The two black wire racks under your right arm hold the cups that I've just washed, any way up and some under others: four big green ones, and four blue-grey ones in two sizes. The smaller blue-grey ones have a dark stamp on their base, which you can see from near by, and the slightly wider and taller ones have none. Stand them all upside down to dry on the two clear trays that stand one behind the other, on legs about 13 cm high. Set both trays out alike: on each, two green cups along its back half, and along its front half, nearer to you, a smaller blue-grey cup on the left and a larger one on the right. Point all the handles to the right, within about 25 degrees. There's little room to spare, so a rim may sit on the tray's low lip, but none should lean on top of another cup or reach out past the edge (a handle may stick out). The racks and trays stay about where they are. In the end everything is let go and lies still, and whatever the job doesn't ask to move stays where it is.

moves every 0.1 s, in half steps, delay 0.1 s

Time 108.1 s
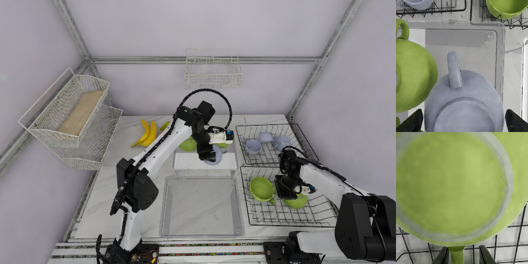C550 R596694320507600497492497400033 L518652351544590504502503400083

L501526496489518496490
L501530498489512496490
L501528498489510496490
L501532498488508498490
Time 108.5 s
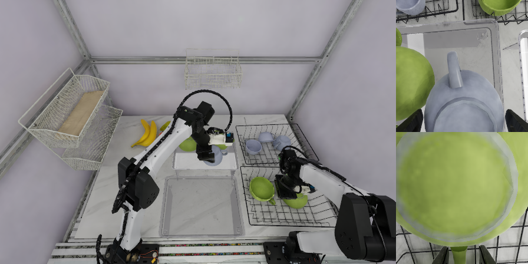C550 R596694321507600498492498400033 L518653351545589501492504400083

L499538497486506497490
L499538497486504497490
L499534497486504497490
L501522498489502496490
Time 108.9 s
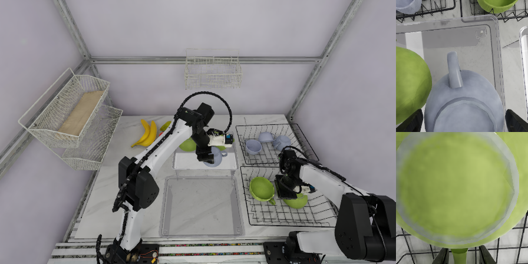C550 R596694321508600498492498400033 L518655351544590499491504400083

L503518499489502496490
L501518498489502496490
L501518496488502498490
L501518496488502498490
